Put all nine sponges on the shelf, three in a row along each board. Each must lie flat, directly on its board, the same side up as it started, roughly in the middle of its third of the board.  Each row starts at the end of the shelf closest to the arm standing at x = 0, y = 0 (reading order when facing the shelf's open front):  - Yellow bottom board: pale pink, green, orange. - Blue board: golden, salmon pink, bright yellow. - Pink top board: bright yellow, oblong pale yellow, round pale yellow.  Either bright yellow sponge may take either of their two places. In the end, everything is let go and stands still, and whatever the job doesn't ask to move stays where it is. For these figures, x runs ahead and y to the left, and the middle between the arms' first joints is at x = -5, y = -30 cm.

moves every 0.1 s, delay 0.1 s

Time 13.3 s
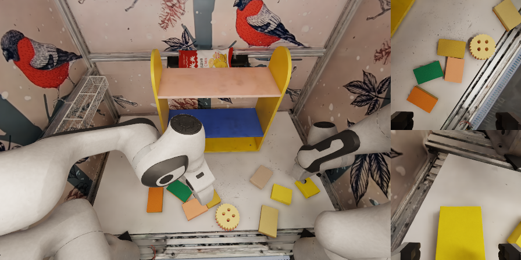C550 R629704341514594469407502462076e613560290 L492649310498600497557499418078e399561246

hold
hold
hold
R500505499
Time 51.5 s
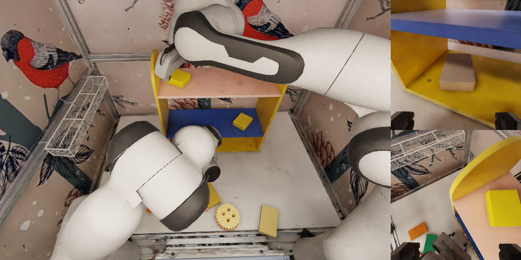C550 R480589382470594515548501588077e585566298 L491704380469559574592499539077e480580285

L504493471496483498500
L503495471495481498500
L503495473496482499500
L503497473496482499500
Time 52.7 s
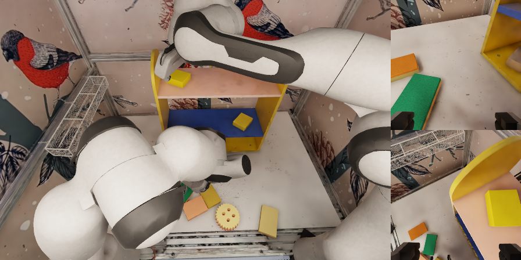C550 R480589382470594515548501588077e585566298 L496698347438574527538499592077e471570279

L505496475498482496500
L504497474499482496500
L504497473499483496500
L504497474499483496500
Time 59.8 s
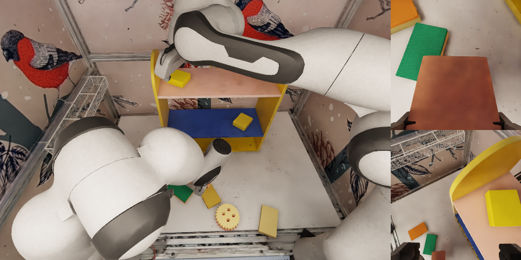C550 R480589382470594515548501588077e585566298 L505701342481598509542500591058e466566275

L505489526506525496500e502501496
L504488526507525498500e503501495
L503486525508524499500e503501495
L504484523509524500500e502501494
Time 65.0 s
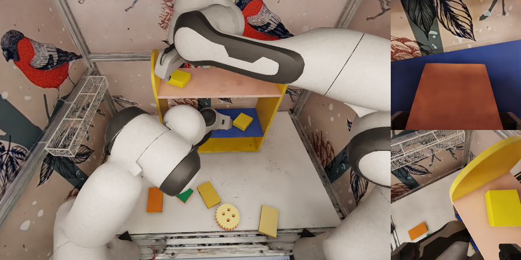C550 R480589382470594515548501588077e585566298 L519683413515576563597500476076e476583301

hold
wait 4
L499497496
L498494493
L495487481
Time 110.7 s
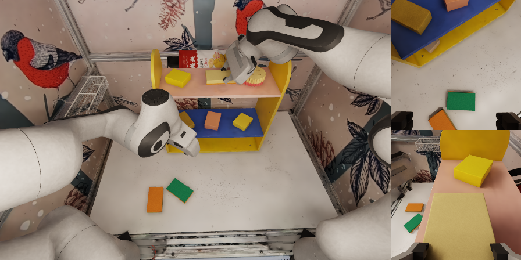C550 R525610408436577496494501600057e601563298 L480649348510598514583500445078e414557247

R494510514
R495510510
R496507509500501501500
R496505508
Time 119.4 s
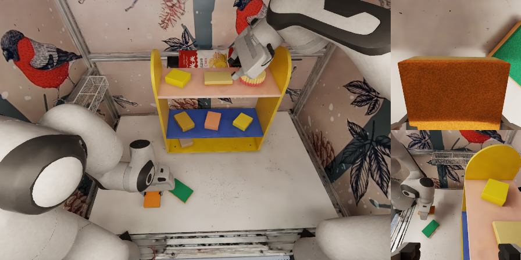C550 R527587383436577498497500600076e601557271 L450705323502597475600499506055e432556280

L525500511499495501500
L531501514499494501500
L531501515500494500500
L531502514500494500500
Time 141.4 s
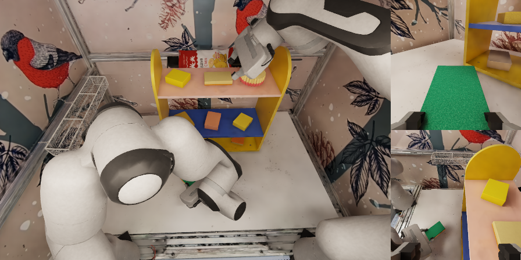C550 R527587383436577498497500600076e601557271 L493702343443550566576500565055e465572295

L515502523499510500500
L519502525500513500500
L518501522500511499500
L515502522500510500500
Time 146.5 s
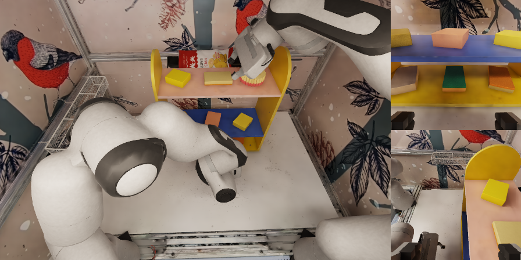C550 R527587383436577498497500600076e601557271 L521692368499550587600500501076e461570297

L500502502
L502500499
hold
hold
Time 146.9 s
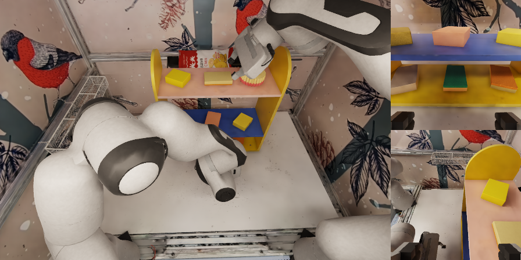C550 R527587383436577498497500600076e601557271 L521693368499550587600500501076e461570297

hold
hold
hold
hold
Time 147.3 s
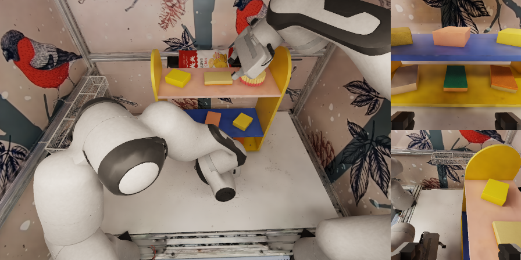C550 R527587383436577498497500600076e601557271 L521693368499550587600500501076e461570297

hold
hold
hold
hold
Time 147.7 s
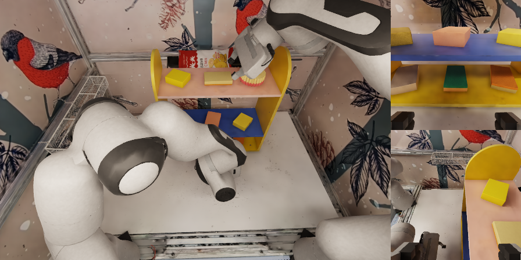C550 R527587383436577498497500600076e601557271 L521693368499550587600500501076e461570297

hold
hold
hold
hold
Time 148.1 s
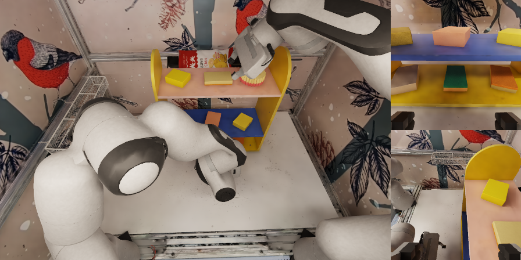C550 R527587383436577498497500600076e601557271 L521693368499550587600500501076e461570297

done
